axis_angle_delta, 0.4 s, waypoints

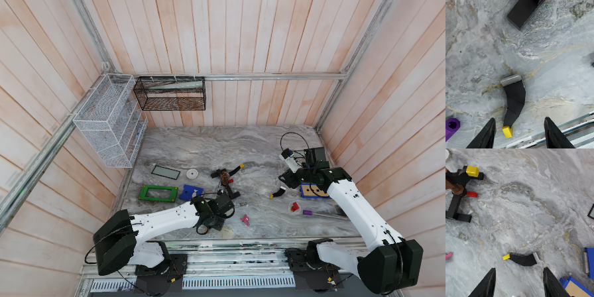R 297 -217 178, 51 35 -79, 56 -83 0, 49. L 154 90 60, 24 -12 -96, -41 -91 1, 52. Camera -117 59 880, 63 -1 -78, -2 -100 0

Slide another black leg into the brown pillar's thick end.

right position: 0.0 0.0 0.0; gripper: 5.0
left position: 0.0 0.6 -1.0; rotation: 0.97 0.18 0.13 1.8; gripper: 5.2
